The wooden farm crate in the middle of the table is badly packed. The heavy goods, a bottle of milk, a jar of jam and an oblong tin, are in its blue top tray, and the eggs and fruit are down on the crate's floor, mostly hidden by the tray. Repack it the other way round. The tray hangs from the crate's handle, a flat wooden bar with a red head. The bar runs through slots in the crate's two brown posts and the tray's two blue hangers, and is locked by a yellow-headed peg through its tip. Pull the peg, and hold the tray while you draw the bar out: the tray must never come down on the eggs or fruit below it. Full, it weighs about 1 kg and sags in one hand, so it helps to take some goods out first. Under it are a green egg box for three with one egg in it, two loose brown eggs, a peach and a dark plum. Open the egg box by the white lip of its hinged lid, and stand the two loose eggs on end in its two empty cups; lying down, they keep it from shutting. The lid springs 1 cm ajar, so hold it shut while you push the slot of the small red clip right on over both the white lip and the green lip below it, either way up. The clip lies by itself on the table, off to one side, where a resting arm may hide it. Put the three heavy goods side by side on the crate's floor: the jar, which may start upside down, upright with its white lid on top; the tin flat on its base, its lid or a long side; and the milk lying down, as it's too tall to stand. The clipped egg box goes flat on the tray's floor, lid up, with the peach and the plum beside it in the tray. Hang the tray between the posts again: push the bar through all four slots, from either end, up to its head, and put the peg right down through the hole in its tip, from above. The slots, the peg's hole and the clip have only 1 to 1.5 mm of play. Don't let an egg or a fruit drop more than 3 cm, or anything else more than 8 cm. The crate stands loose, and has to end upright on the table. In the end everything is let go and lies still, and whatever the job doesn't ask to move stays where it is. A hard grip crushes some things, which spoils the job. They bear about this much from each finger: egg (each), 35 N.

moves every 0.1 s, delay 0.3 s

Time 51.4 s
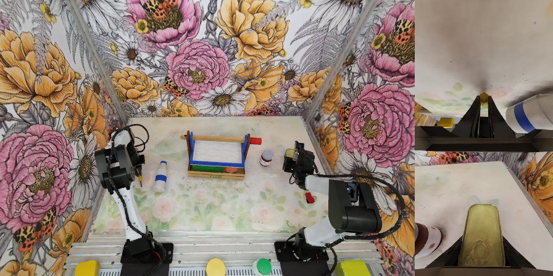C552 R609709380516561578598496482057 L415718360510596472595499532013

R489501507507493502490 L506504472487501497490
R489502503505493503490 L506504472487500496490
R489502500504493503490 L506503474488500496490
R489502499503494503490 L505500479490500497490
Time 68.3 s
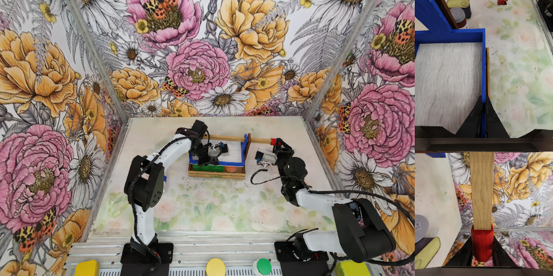C552 R581668379499500600501400500030 L513692363564577496494500400005

R542499498499498499490
R541499498
R541499498
R541500498
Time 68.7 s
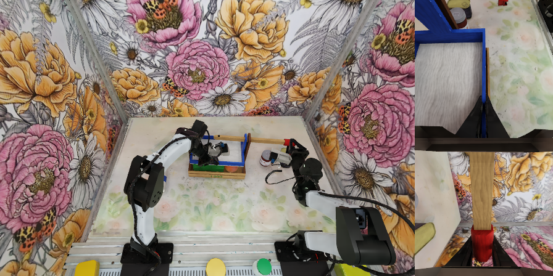C552 R596668378499499600500400499030 L513692363564576496495500400005

R540499500499498499490
R540498502500497499490
R541495504500497498490
R543493504501497497490
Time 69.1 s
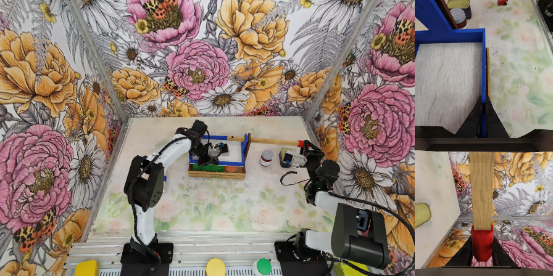C552 R611669376501500600501400500030 L513692363564577496494500400005

R541491504501497496490
R539491503502498496490
R532491504502498497490
R527492504501498497490
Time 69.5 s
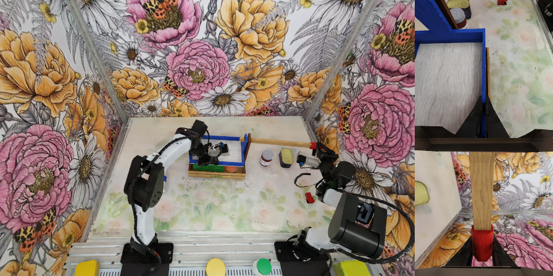C552 R625670375500501600503400501030 L513692363564577496494500400005

R518492505501497497490
R513492505501498498490
R507495505501497498490
R504496505
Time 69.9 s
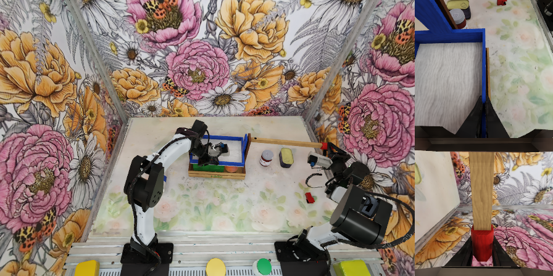C552 R636670375501500600502400500030 L513692363564576496493501400005

R504496506
R504495506
R505495506
R505496506
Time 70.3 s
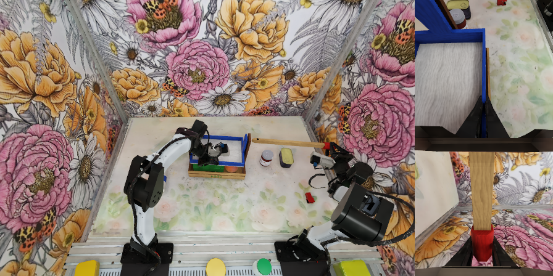C552 R637669375500500600501400500030 L513692363564576496493501400005

R505497504
R503500502
R501502501
R500503501
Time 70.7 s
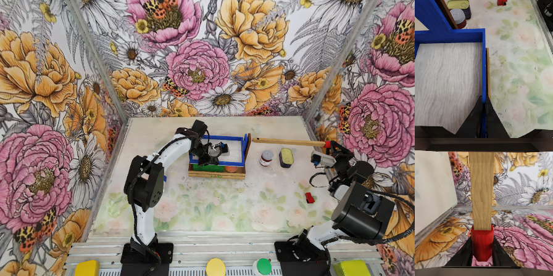C552 R638668376499498600500400498030 L513692363564576496494500400005

R500503500
R500503500
R500502500
hold
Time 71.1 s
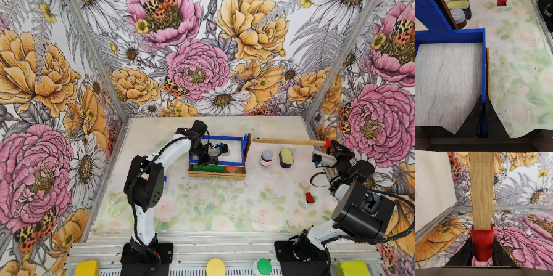C552 R638667376499498600499400498030 L513692363564576496494500400005

hold
hold
hold
hold
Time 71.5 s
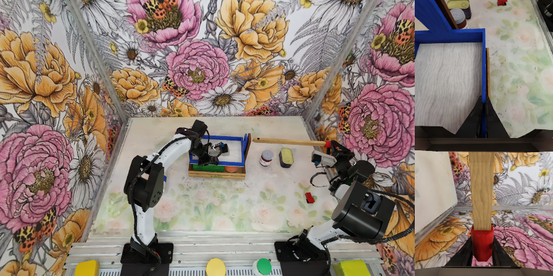C552 R638668376499499600500400499030 L513692363564576496494500400005

R509501500497502502490 L499501488
R517502500493503503490 L499501475
R519504500489505505490 L499500466
R516507500487506507490 L501496466
R508512500484507509490 L502495470503499499496
R505513500483508509490 L501497473504498499496
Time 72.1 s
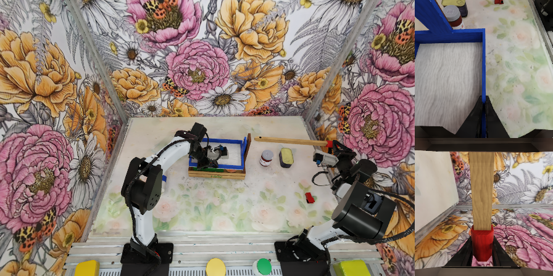C552 R641668377500503600502400503030 L512693357564577494493498400005

R503514501481509510490 L501500472503498500496
R500517501480510510490 L501501472503497501496
R498520500478511511490 L500503469504497501496
R497522499477512512490 L499505464504497501496
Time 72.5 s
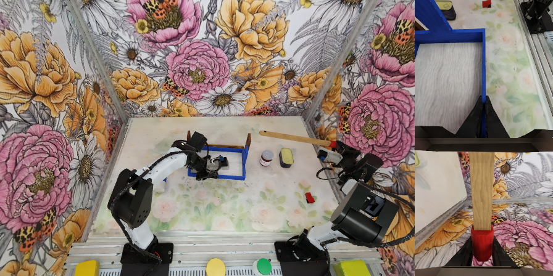C552 R646671377506517598510402517030 L512692344565576493492497400005

R497523498477513512490 L498508462504497501496
R497523497476513513490 L499510464504496501496
R497527497476514514490 L500519472505496501496
R498531497475514514490 L501527480505495501496
